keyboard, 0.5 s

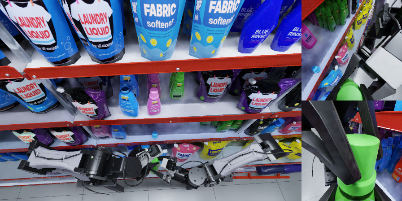R -8 731 153, -92 4 38, 38 -3 93, 50. L -4 670 153, 72 62 30, 40 -3 -92, 30. Camera 969, -2 84 54, 100 3 0

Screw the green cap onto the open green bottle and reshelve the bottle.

R> q9 x42 L> e11 x11
